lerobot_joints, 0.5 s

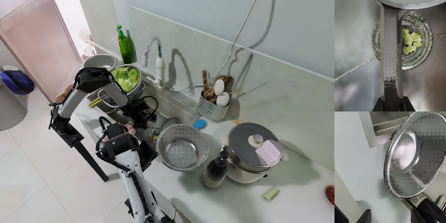R joints 67 52 54 -84 32 -13, 132 -227 174, 53 -11 -84, 82 -17 54, 45. L joints -30 137 65 2 6 20, 361 80 -150, 24 -26 -94, -78 -62 -3, 22. Camera -53 -462 812, 48 41 -77, 64 -77 -1
{"right_j1.pos": 66.9, "right_j2.pos": 52.3, "right_j3.pos": 53.8, "right_j4.pos": -84.5, "right_j5.pos": 32.0, "right_j6.pos": -13.3, "right_grip.pos": 48, "left_j1.pos": -29.9, "left_j2.pos": 137.1, "left_j3.pos": 64.8, "left_j4.pos": 2.4, "left_j5.pos": 6.0, "left_j6.pos": 20.4, "left_grip.pos": 23}

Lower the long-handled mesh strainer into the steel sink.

{"right_j1.pos": 66.9, "right_j2.pos": 52.3, "right_j3.pos": 53.8, "right_j4.pos": -84.5, "right_j5.pos": 32.0, "right_j6.pos": -13.3, "right_grip.pos": 48, "left_j1.pos": -27.6, "left_j2.pos": 144.9, "left_j3.pos": 64.2, "left_j4.pos": 13.0, "left_j5.pos": 10.6, "left_j6.pos": 23.4, "left_grip.pos": 0}
